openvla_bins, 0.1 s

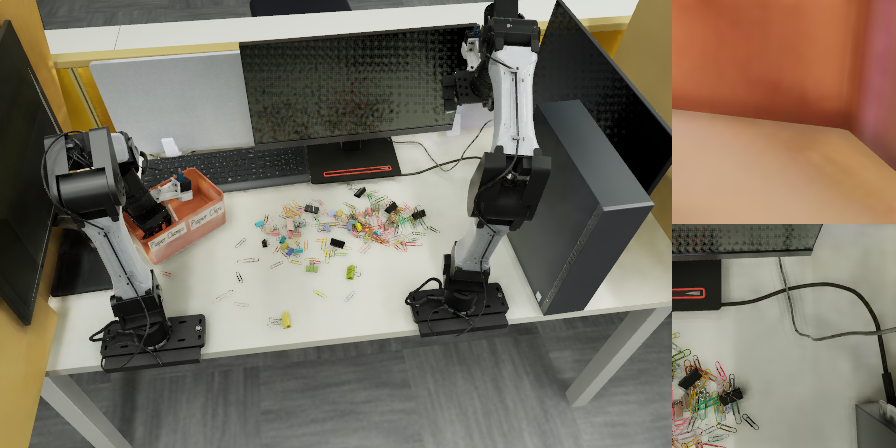R 269 -236 1068, -4 21 98, 99 -9 6, 95. L -391 25 1207, 23 68 70, 67 41 -62, 38. Camera 977, 0 -64 -76

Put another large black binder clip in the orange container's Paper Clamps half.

128 128 128 128 128 128 255 128 116 115 126 125 127 100
